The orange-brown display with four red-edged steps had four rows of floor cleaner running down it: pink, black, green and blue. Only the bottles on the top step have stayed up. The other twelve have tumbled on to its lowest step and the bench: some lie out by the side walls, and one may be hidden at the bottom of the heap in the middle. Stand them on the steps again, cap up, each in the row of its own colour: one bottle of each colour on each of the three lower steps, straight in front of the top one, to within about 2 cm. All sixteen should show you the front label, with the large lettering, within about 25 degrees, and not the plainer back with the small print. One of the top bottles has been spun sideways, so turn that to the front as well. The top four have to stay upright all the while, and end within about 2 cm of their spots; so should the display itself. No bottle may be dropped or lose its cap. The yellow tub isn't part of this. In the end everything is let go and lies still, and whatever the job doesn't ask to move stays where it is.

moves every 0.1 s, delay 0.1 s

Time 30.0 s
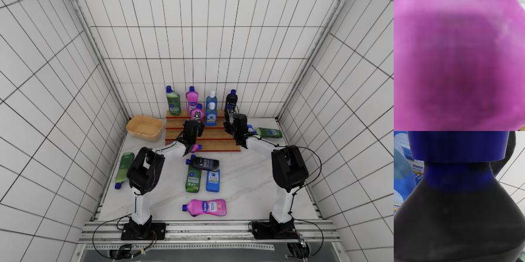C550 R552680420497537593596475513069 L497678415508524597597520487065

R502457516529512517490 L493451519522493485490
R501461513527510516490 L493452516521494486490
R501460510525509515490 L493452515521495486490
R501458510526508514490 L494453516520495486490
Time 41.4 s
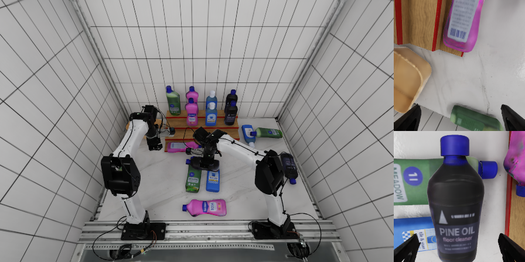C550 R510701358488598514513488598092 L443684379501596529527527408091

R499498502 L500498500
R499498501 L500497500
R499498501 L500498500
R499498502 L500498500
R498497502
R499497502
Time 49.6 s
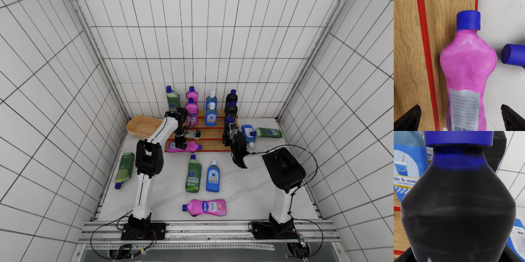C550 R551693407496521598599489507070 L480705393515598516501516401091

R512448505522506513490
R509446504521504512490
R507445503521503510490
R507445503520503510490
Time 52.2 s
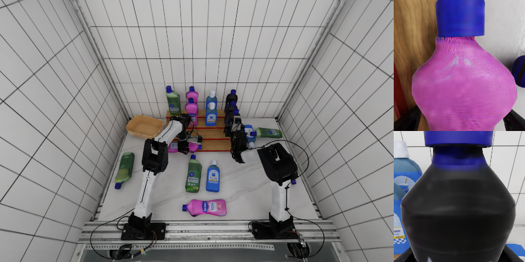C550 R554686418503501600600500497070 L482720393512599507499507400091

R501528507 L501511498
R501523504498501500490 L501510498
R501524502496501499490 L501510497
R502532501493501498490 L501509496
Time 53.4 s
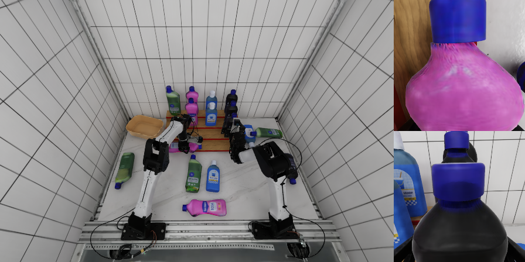C550 R554686420503495600600502497092 L482721393512599506499506400071

R503548473484501494500 L501479503502500499490
R501536467487501495500 L501468503504500499490
R497526464489500496500 L502456504506500498490
R497525464490500496500 L502445504508500497490
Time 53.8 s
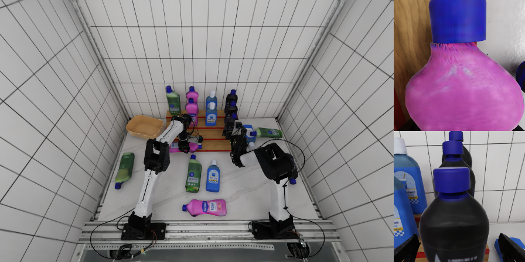C550 R555684413504493600600503496092 L482721393511599504499505400071

R498528465489501496500 L501437505509500496490
R498531465488498495500 L503434499508499493490
R496533465487494494500 L505429493508499489490
R491534464486487492500 L511427485507499481490
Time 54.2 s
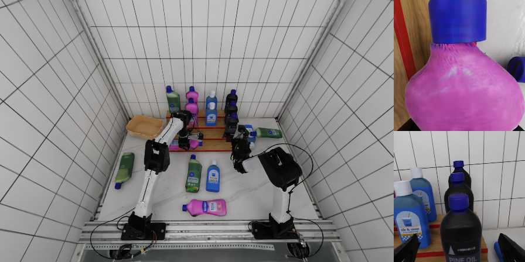C550 R554674400503485599600508499092 L484713393514599506499506400071

R486536464486480491500 L515422479507498475490
R484544476484482490500 L514428484508498478490
R480550477483479489500 L516431486509497476490
R478554476481476487500 L517438485508496473490
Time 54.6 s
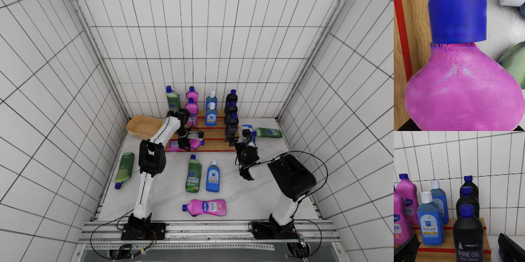C550 R551666391487478597599507514092 L488703387530595504500505400071

R477556468480473486500 L520441477507496469490
R477552464481471487500 L523436473507496466490
R474553462480469487500 L527430475510497464490
R473559462478468486500 L530427477513497462490
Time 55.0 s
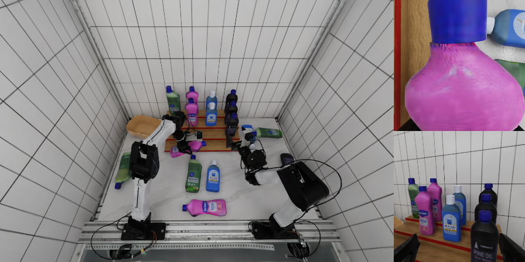C550 R547661379463475590593500538092 L492699375549587501505498400071

R472560461477468485500 L531428476513498462490
R477565474476476486500 L525436486512499469490
R482570487474484488500 L519444498512500477490
R488576498473492488500 L515450506512500483490
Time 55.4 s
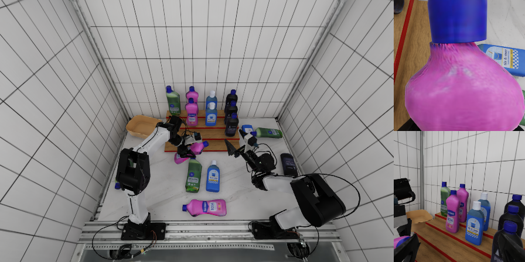C550 R542657369442474577581493559092 L497691369566575505509498400071

R493577503472496489500 L511456504511501486490
R495574504473498490500 L508458501510501488490
R496573504474498490500 L507459500510501488490
R492563492476491490500 L513454488510501482490
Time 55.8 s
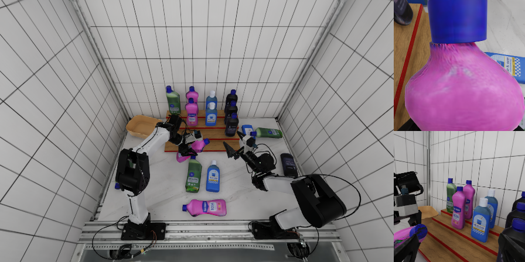C550 R541661368439479577579494561092 L499689370569572507510500400071

R487547479480483490500 L518453477509501476490
R484527467486476492500 L522456468506501472490
R482512459490473494500 L525460468505502470490
R481510455491471494500 L528461471505503469490
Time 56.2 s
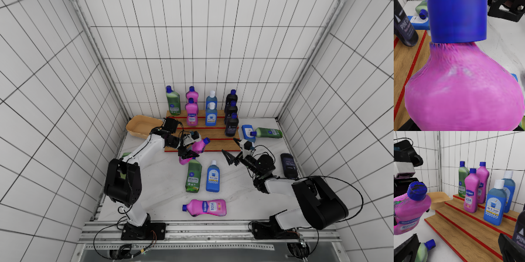C550 R538668362428490568569496572092 L501681362581558511512502401071

R480513454490470493500 L528458472505504469490
R481515454489469493500 L527454473506505468490
R484515457488471493500 L524450474508506469490
R486513459489473493500 L522449473509507469490
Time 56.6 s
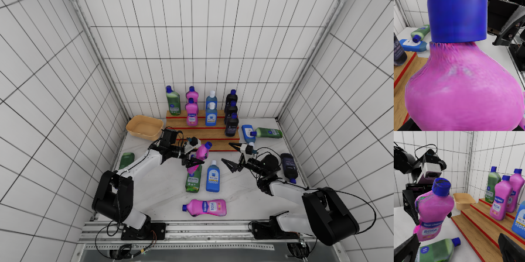C550 R532665348409492542542493590092 L509675348594533508511494401071

R488511466489478494500 L519450476510507472490
R490509473490481495500 L516451478510507475490
R493509483491488495500 L510457488511504481490
R494508487491490496500 L507460492512502484490
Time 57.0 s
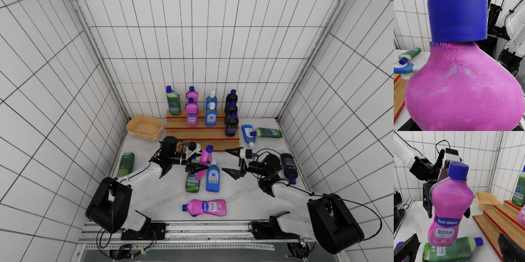C550 R530665339403496523524494597092 L514669339599512501502490400071

R495507487492491496500 L505464493512501486490
R494505486493490496500 L505468492511500487490
R494504486493490496500 L505471492510500488490
R495505489493492496500 L504474497509498490490
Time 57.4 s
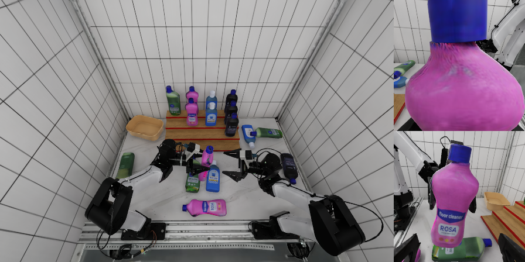C550 R529664335401497516516494599092 L515664335600504496496492400071

R495506490493493496500 L503475499509497490490
R495506490493493496500 L503476500509496490490
R495505490493493497500 L503478500509496490490
R495505492493495497500 L503479500508496490490
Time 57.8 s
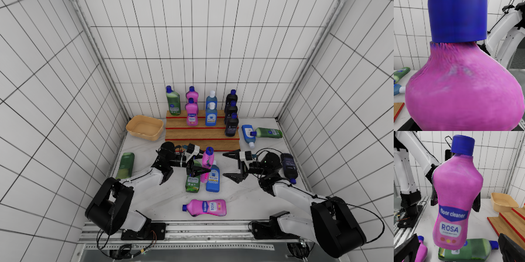C550 R528664333401498510510494599092 L516661332600498493493493401071

R496506495493496497500 L503479501508495490490
R497506498493498497500 L503481503507495491490
R497506499493499497500 L503484506506494492490
R497506500493499497500 L502486509506493493490
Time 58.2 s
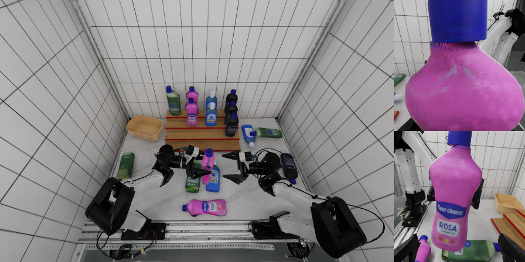C550 R528664331400498507508494600092 L516658329599494489488495401071

R497506500493499497500 L502489512505492494490
R498506500494499497500 L502491513504491495490
R499507500494500497500 L503492513504491496490
R499507499495500498500 L503493514504491496490
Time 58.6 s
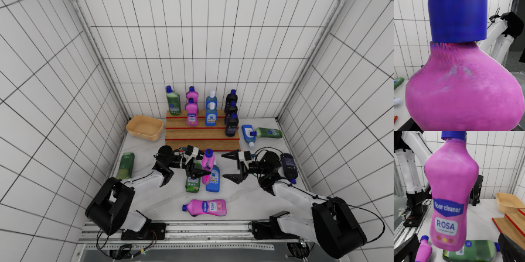C550 R528664332400499507507496600092 L516657328599493488488496401071

R499506500496500498500 L503493514504491496490
R500504500497500499500 L502494513503492496490
R500502501 L501495511502493497490
L501496508501495498490
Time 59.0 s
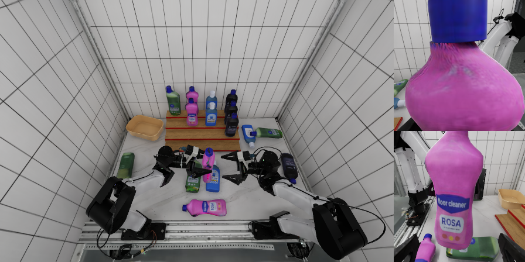C550 R527665331400501506506500600092 L517656331599490493493499400071

L500497505501497499490
L500499502
hold
hold
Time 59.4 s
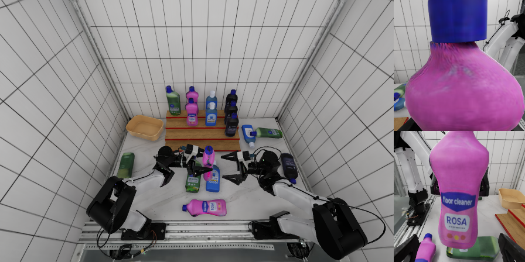C550 R527665331400501506506500600092 L517656332599489496496500400071

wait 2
R500500498500504499500
R500499496499508498500
R492500495499511497500
R485505497498514496500
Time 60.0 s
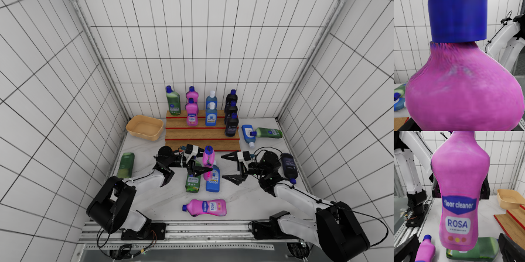C550 R526662329400500510510498599092 L517656332599489496496500400071

R476513504495512496500
R473517512495510496500
R472516516496508497500
R471508517499507498500
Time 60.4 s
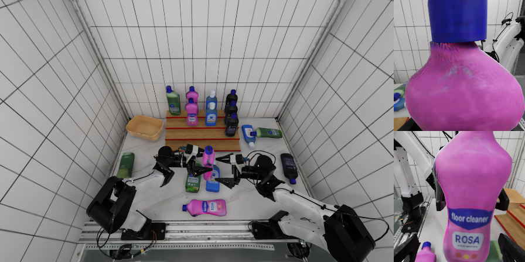C550 R517666329401506515515503599092 L517656332599489496496500400071

R474499514502506500500
R476494513503505502500
R483495511503505502500
R488497509503504502500
